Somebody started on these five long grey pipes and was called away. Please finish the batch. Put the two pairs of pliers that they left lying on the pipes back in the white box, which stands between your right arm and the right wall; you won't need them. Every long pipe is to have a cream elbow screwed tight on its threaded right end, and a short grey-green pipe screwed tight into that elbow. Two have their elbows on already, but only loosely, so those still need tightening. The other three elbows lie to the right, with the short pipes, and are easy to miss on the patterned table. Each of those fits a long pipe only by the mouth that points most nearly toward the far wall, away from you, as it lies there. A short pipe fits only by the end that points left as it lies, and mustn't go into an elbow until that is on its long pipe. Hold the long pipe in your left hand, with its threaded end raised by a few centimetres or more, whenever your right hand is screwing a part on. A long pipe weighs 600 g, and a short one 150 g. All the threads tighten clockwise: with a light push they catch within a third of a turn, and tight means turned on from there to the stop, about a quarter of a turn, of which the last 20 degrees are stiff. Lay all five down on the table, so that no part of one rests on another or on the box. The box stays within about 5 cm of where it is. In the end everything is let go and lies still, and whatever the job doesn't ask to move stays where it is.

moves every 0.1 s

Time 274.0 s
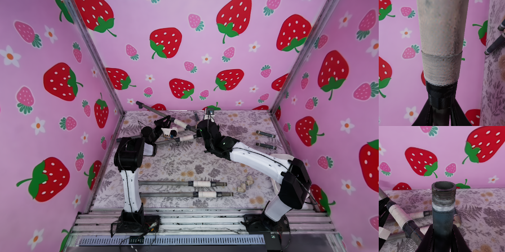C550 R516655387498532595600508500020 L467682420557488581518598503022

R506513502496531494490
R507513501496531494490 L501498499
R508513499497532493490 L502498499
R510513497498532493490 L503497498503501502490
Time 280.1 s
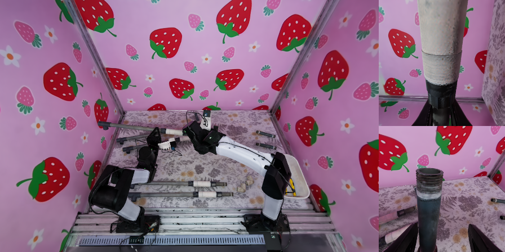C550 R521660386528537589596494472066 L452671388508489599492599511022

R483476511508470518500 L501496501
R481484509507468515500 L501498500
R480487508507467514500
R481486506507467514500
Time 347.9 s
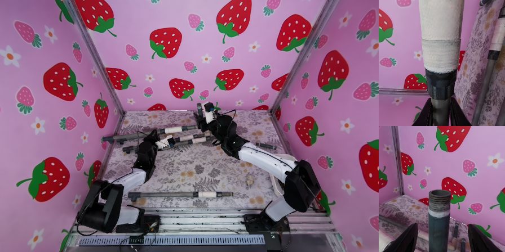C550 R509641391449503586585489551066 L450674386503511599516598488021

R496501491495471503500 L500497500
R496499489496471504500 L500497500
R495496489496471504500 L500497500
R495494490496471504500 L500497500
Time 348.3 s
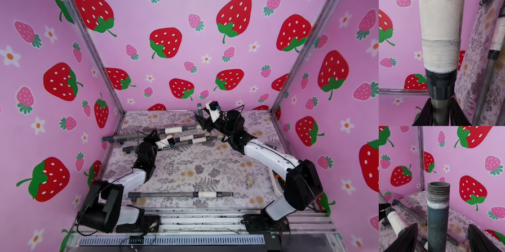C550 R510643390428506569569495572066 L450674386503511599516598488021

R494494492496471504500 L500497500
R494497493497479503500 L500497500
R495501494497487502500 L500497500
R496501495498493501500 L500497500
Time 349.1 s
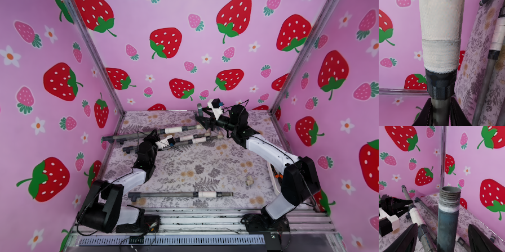C550 R508642388414506551551500586066 L450674386503511599516598488021

R501499503 L500498500
R501500502 L500498500
R501500502 L500498500
R501500502 L500498500
R501500502 L500498500
R501499501 L500498500
R501499501 L500497500
L500497500
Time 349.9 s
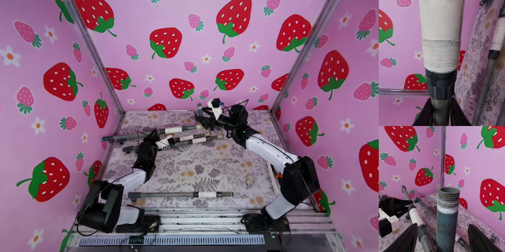C550 R508642388414505551551500586066 L450674386503511599516598488021

R499500503498501502487 L500499500
R498500506495501503487
R498500506496501503474
R499499504497501502481
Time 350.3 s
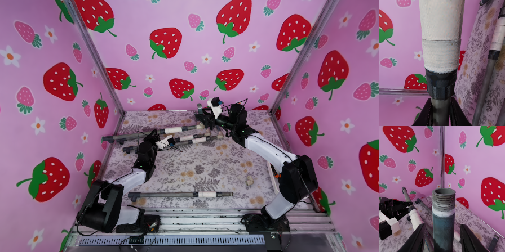C550 R507642389414506551551504586041 L450674386503511599516598488021

R500499501499501501490
hold
hold
hold
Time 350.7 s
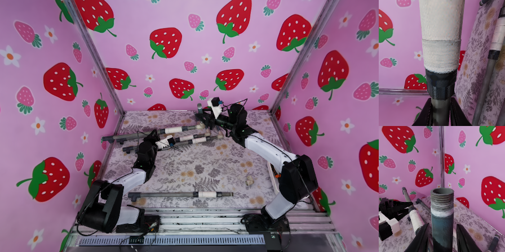C550 R507642390414506551551505586036 L450674386503511599516598488021

R500498500500501501463
R500499500500501501463
R500498500501500500480
R501499500501501500480
R501498500501500500480
R501498501502508500490 L500498497500499500490
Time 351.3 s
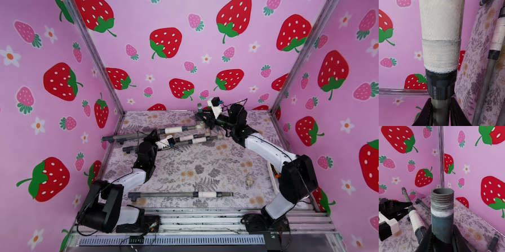C550 R507642390414506551552505585021 L450674386502511599516598488021

R502498502503516499490 L500498493500497500490
R503499503504523498490 L501498489500496500490
R505499503504528497490 L501497486500495501490
R507500506504531497490 L501495485500494502490
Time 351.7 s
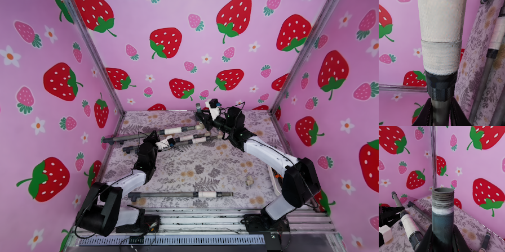C550 R506640388422504563563501578021 L449674384498512599519597488021

R510504510503534496490 L502495485500495503490
R514508512502536496490 L503497485499495504490
R516512512501537495490 L504499485499496505490
R519514512501537495490 L506499484499497506490
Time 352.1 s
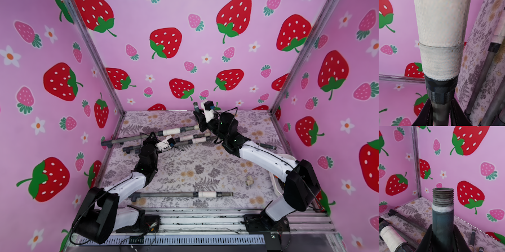C550 R504638388437501578578497563021 L448673381490513599521597490022

R521514512501538495490 L508498484499498506490
R523514514502539494490 L510498484498499506490
R524516516501540494490 L511499484498500507490
R524517516501540494490 L512500485497500507490
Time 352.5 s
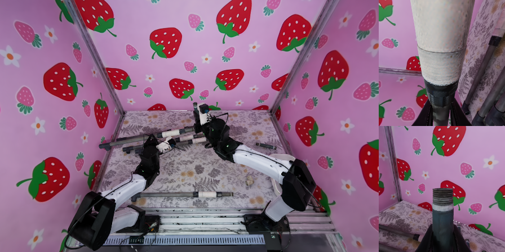C550 R504639388462499593592493538021 L447673377482514597521597490022

R523513514501539494490 L513499485498501506490
R524508511502538494490 L514496485499502505490
R523505509503538495490 L515495485499502504490
R522504507503537496490 L516496485499502503490
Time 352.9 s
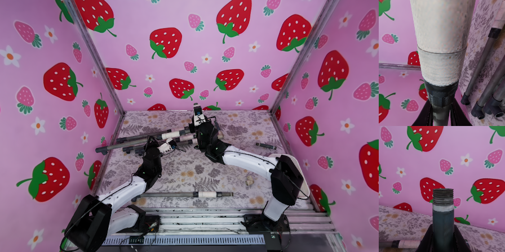C550 R506641390487498599598487513021 L447673374476514596518598490022

R521503505503536497490 L516497485499502503490
R520502503504535498490 L517498486499502502490
R518499501505534499490 L517498487499502501490
R514500506496526497490 L516498490499504501490
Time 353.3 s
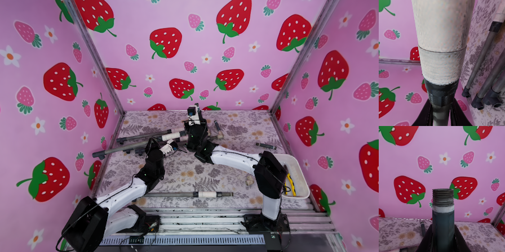C550 R508642392519494598596479480021 L447672370469514594515598491022

R511501511487520497490 L516499494499506500490
R510499508488512499490 L517499497499508499490
R509502503492508501490 L517501498498508500490
R511508500497507503540 L517505499497508501490
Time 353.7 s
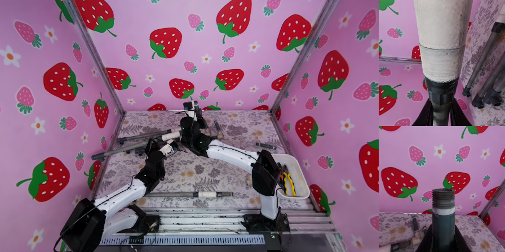C550 R508641394527502596592471475020 L447670369469513594517598493021

R510507501499506503540 L516505500497507501490
R507503502500504503535 L512503500498506501490
R504504502499502500506 L501503501
R499504502 L494502501
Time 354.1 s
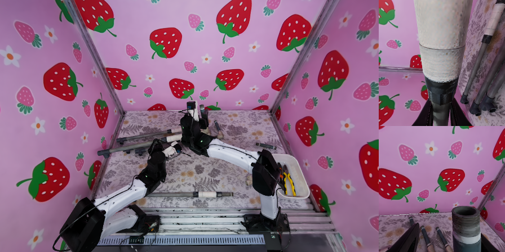C550 R511641394534503594592477468062 L453671368478514596516598489021

R497505502498498498500 L493501500499497501490
R496504501498498498500 L494500500499497501490
R496503501 L494500500
R494502492 L495498500
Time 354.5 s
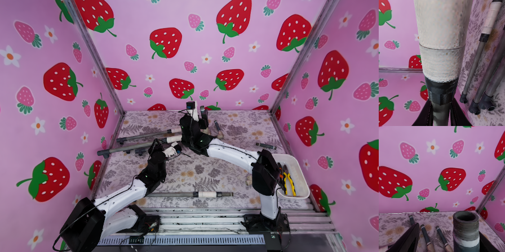C550 R511642394533504594592475469062 L453672368478516596514598487021

R493502485 L496497501
R494501481 L497496501
R495500479 L498495500
R497500480 L498495500
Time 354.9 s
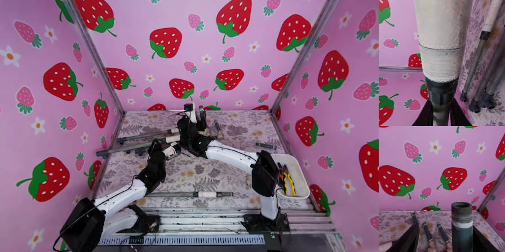C550 R508643391532504595592475470062 L452673368476516596514598487021

R500500481 L500496500
R501498482 L501496501
R502497482 L501496501
R502495482 L502496501
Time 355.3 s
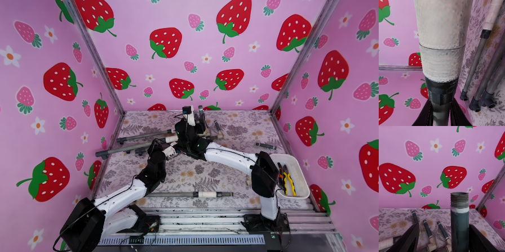C550 R507644388532504594592474470062 L452673368475516596514598487021

R502494482 L502496501
R503494485 L502496501
R503494487 L501497501
R505495490 L501498500
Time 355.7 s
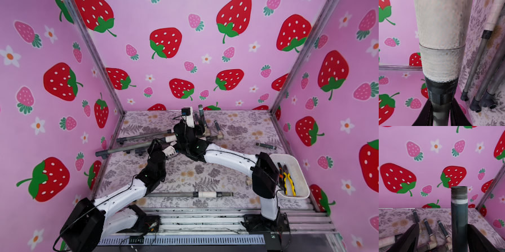C550 R506644386532504595592474470062 L452672368475516596514598488021

R505495491
R506495492
R506494492
R505494493
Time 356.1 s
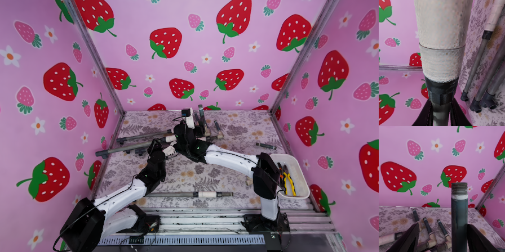C550 R506644385532505595592473471062 L452672368476515596515598488021

R505493495
R504496497
R502499499
hold
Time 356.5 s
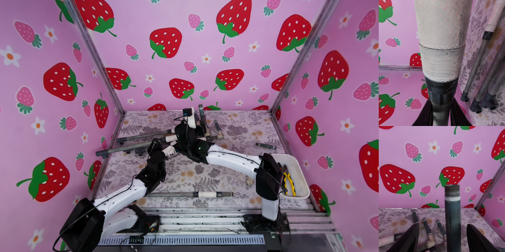C550 R507642384532504595592474470062 L452671368476515596515598488021

hold
R499502501
R499502501
R499502501
R499502501
R499502501
R499502501
hold
R503506487496499501500 L501508497494501500490
R508511473492498503500 L502516494487502501490
